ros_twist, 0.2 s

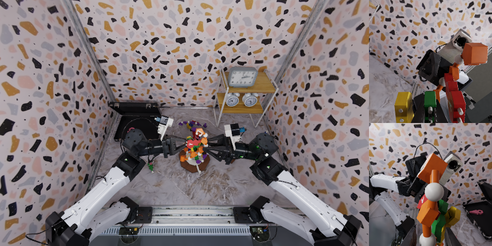R 163 -29 396, 10 99 8, 98 -9 -15, 30. L 180 39 387, 10 -99 9, -73 -2 68, 11. Camera -129 62 879, 64 -2 -77, 0 -100 2

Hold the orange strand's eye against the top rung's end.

right_twist: {linear: {x: -0.005, y: -0.063, z: -0.001}, angular: {x: 0.10, y: -0.09, z: -0.17}}
right_gripper: {position: 0.031}
left_twist: {linear: {x: 0.000, y: 0.000, z: 0.000}, angular: {x: 0.00, y: 0.00, z: 0.00}}
left_gripper: {position: 0.000}
